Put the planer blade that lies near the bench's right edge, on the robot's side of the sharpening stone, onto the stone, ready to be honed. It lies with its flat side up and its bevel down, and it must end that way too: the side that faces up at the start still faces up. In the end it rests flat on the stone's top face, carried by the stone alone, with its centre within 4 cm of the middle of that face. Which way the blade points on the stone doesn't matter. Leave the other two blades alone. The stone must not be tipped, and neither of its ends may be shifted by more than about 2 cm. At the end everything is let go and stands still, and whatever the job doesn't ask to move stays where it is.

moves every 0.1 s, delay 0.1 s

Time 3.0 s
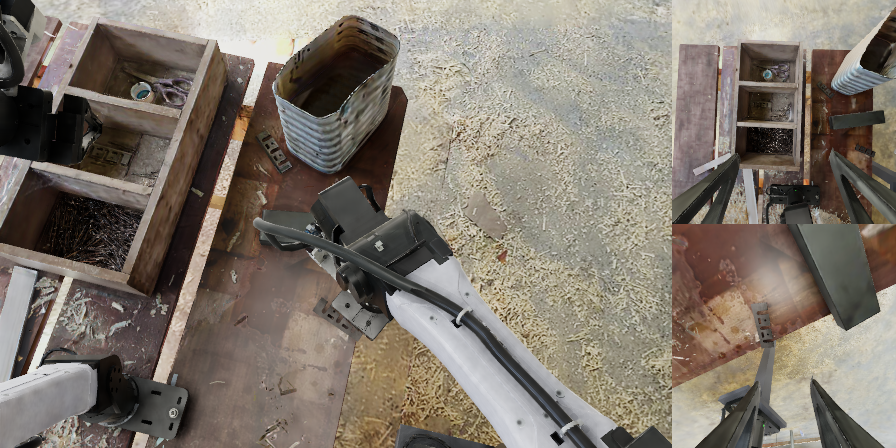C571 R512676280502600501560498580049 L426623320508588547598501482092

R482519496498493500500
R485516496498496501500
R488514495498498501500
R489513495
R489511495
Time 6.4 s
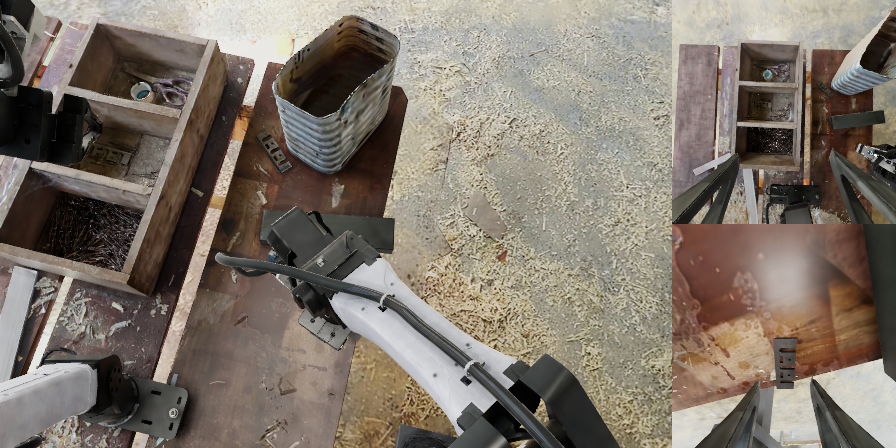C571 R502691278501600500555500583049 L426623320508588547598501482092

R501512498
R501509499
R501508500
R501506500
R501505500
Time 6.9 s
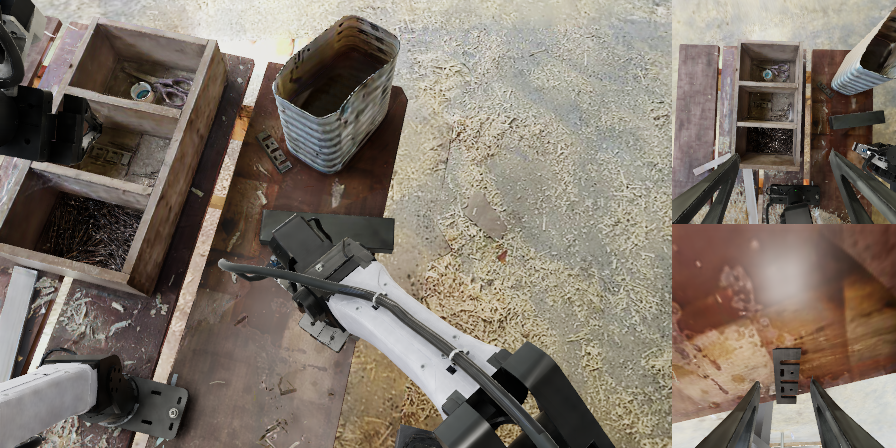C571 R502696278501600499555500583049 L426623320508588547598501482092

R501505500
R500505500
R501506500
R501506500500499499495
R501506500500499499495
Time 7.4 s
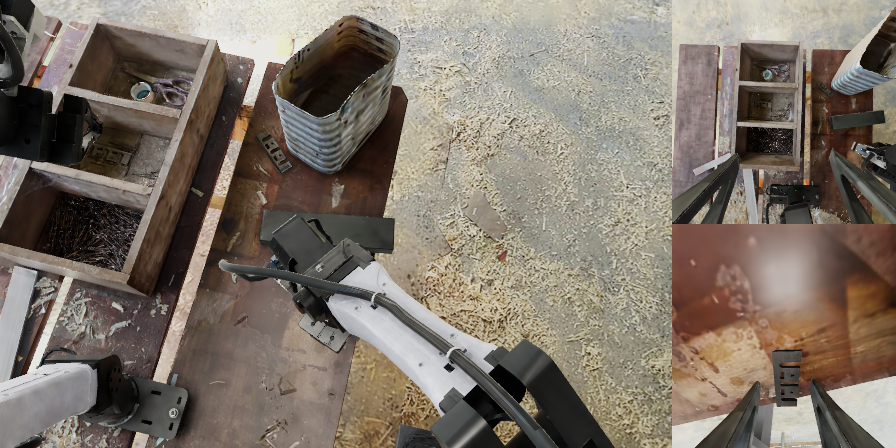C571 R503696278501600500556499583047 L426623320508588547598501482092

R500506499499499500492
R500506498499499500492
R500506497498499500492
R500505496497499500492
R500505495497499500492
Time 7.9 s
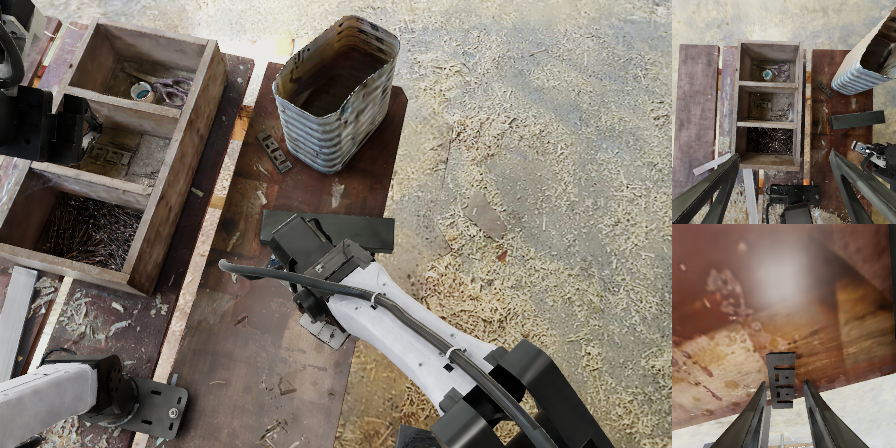C571 R503696279502600502556497583033 L426623320508588547598501482092

R499505494497498501492
R499505494497499500492
R500505494496499500492
R499505493496499501492
R499505493496498501495
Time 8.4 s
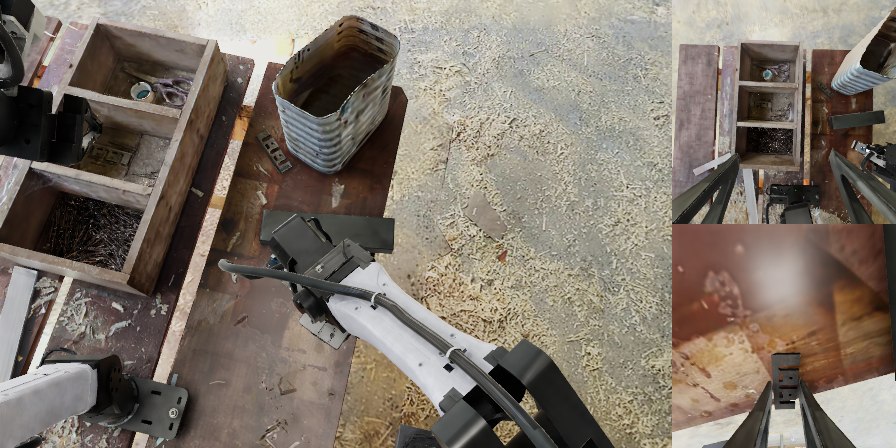C571 R503696279502600503556496583025 L426623320508588547598501482092

R500505493496499500495
R500505493496499500506
R499505493496499501500
R499505493496498501500
R499505493496498501500
R499505493496499501500
R499505493496499500500
R500505493496499500500
R499505493496499501500
R499505493496498501500
R499505493496498500500
R500505493496499500500
R499505493496499501500
R499505493496499501500
R499492494496499500500
R499479495496499500500
R496461505497492501500
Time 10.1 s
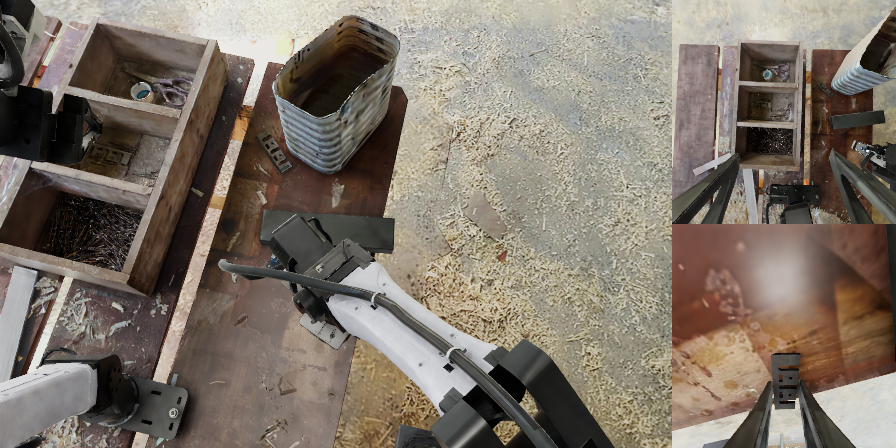C571 R504696277505600498556499583025 L426623320508588547598501482092

R489445522502485504500
R484442542505479506500
R486448552505476506500
R490467556504477504500
R493483553502477502500
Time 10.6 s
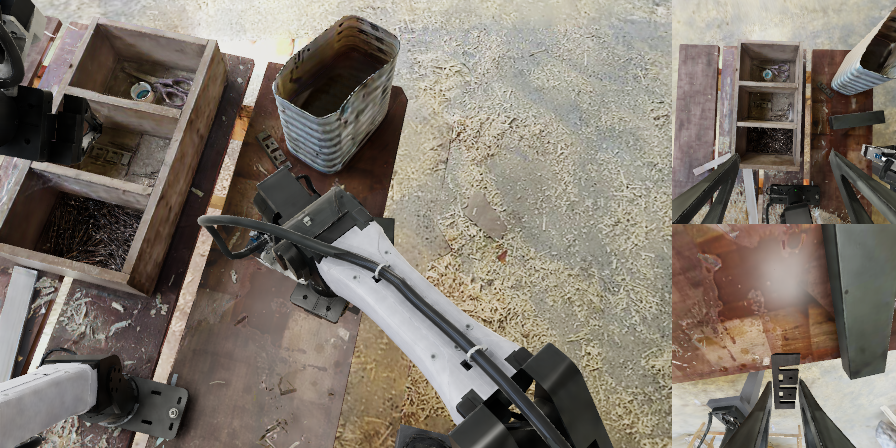C571 R499678289502600499537501593025 L426623320508588547598501482092

R495490547501479501500
R496498544502480502500
R497503541503482502500
R498506536502484502500
R499505531502486501500
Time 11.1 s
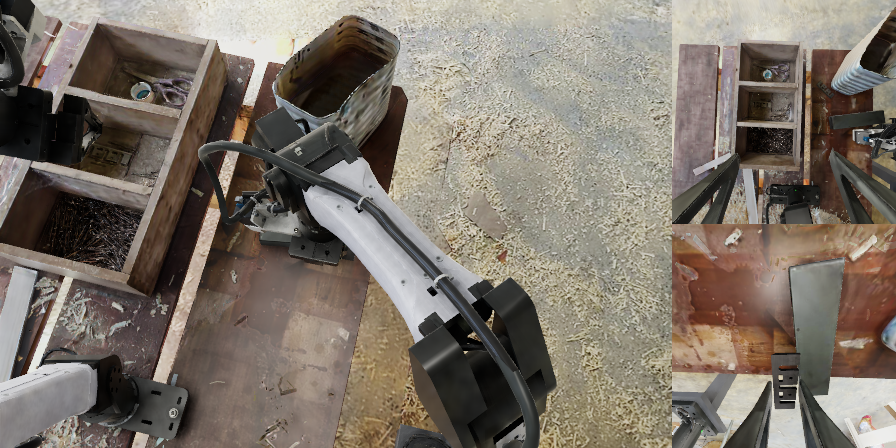C571 R497681303503600497516502599025 L426623320508588547598501482092

R500504524502491502500
R501504518502494502500
R502503516503497502500
R501503514503498502500
R503503512
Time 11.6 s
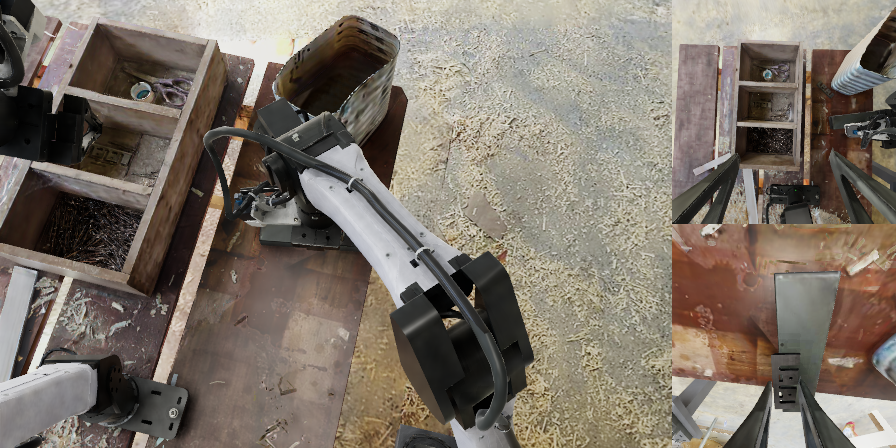C571 R496685308502600498508502600025 L426623320508588547598501482092

R504504510
R506506509
R506508509
R506505507
R507503505
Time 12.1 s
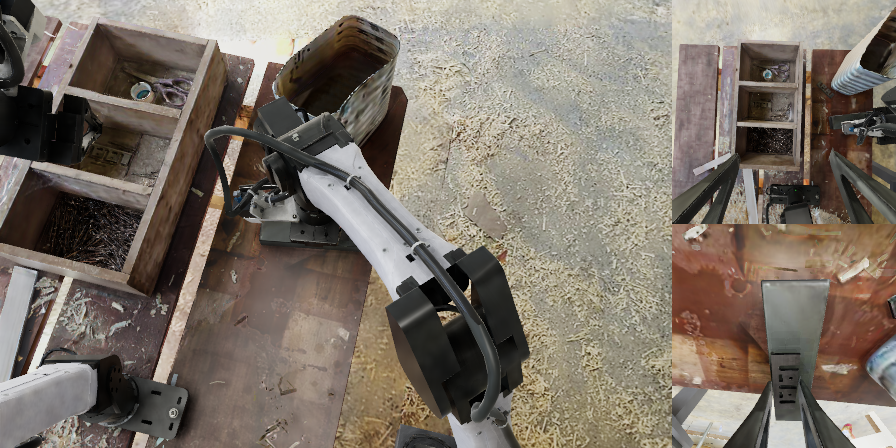C571 R495687310501600499507501600025 L426623320508588547598501482092

R507501505
R507500504
R507500504
R507500504
R507500504
R507500504
R505500504
R503500502
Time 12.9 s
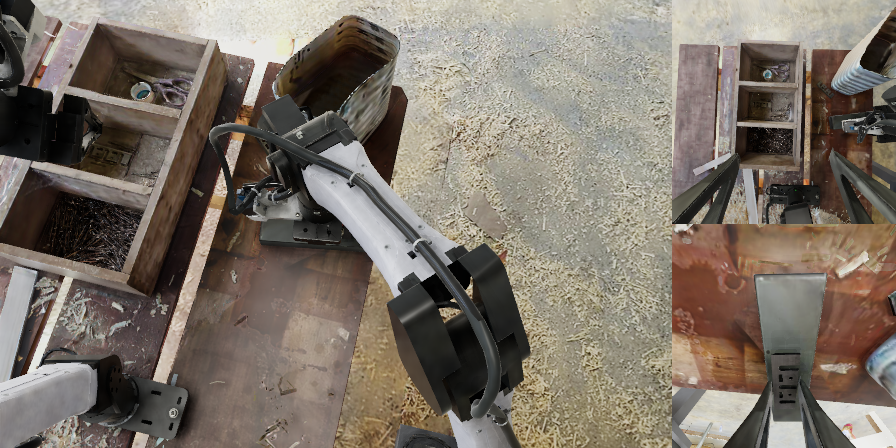C571 R497687311501600499508501600025 L426623320508588547598501482092

hold
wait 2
R500504500
R500507501
R500508500
R501508499
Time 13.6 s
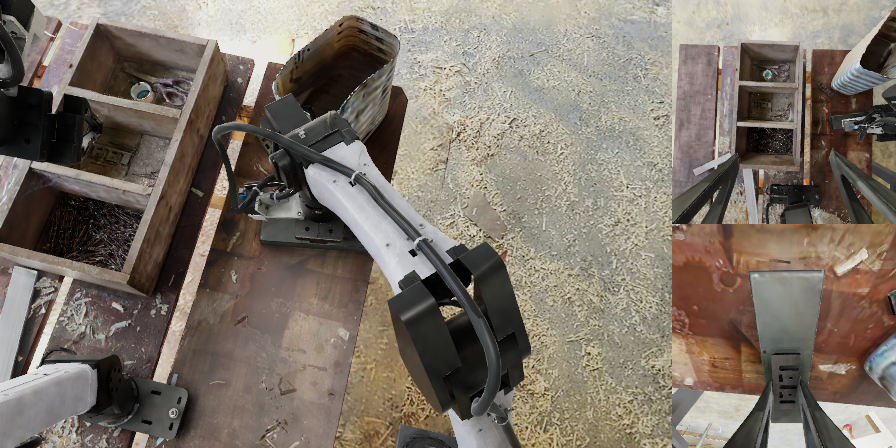C571 R496689311501600500507500600025 L426623320508588547598501482092

R501505499499500499524
R501503500499500500524
R500501500500500500513
hold
hold
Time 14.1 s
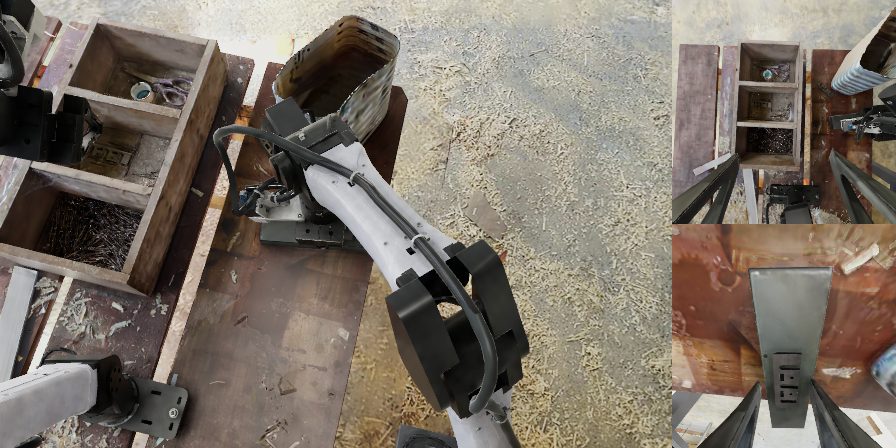C571 R497689311501600499507501600048 L426623320508588547598501482092

hold
R500493503
R499485504
R498472505
R497460507
R499450503503500501500
R502444498504500502500
R507443491505500502500
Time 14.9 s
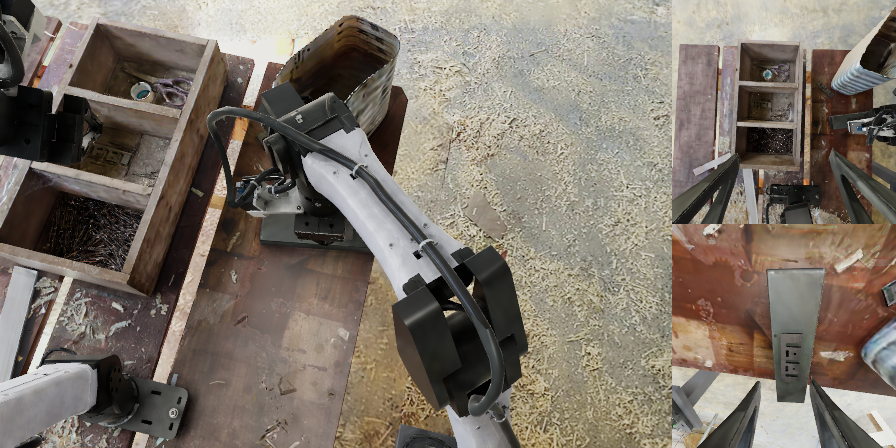C571 R498679309504600494507506600048 L426623320508588547598501482092

R510440486506500503500
R506450492508500504500
R501463500508500505500
R499477503506500503500
R499483503505500502500
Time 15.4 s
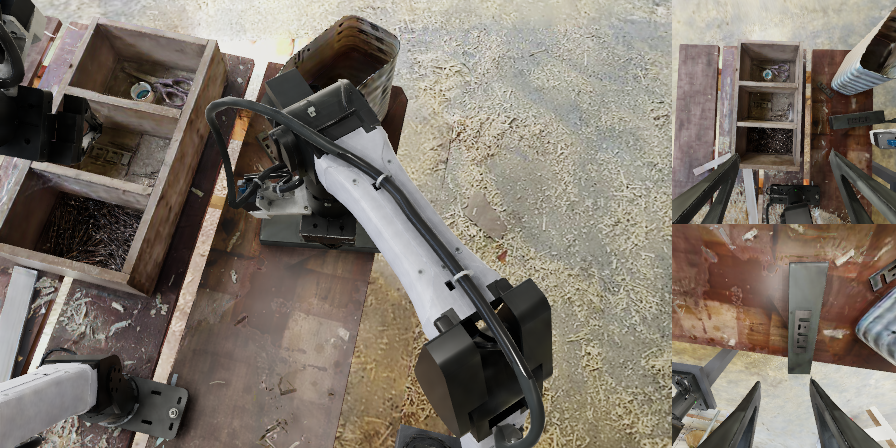C571 R500668304503600495507504600048 L426623320508588547598501482092

R499483503505500502500
R499483503505500502500
R499483503505500502500
R499483503505500502500
R499484502504500502500
R500486501504500502500
R500492501
R501496500
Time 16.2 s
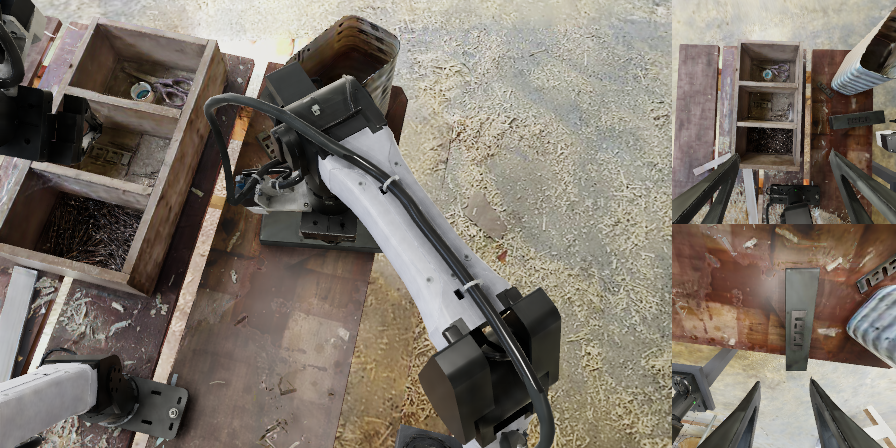C571 R500664305501600499507501600048 L426623320508588547598501482092

R501499500
hold
hold
hold
hold
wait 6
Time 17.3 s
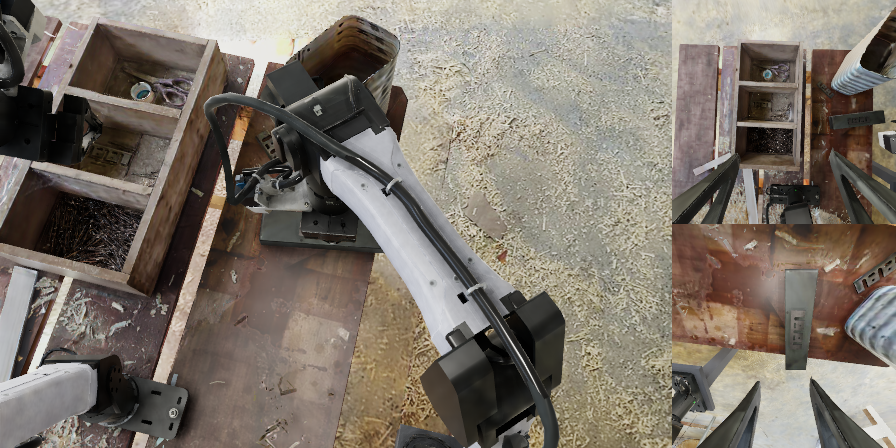C571 R500664305501600499507501600048 L426623320508588547598501482092

hold
hold
hold
hold
hold
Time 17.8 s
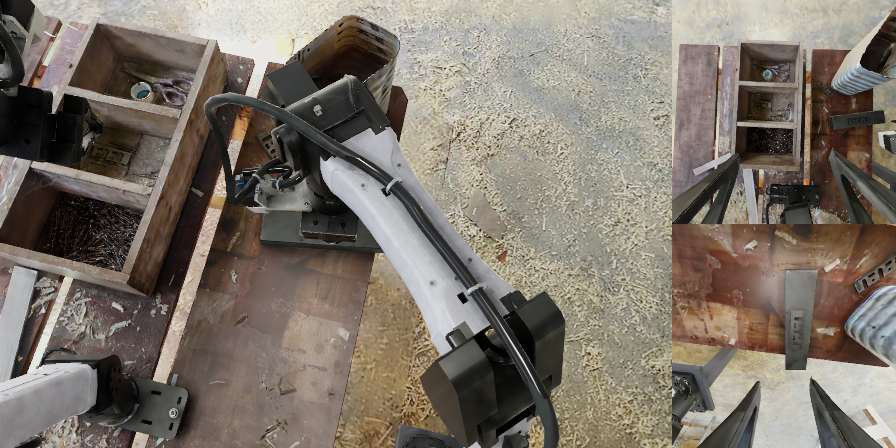C571 R500664305501600499507501600048 L426623320508588547598501482092

done
